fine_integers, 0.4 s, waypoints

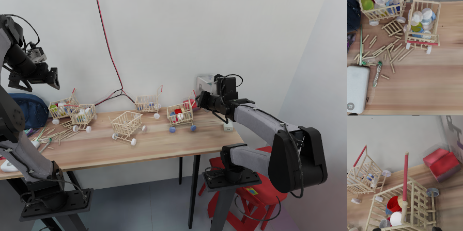R 279 -258 186, 90 22 -39, 3 -90 -44, 45. L 279 346 301, 46 -2 -89, -3 -100 1, 92. Camera -399 -19 610, 80 -13 -58, -16 -99 0
27895,-25755,18570,-23065,3033,-14421,4495,27913,34614,30100,30375,-366,7324,9200

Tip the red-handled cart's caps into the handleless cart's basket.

31467,-25250,17718,-21778,3769,-16658,3816,27911,34613,30101,30375,-366,7325,9200
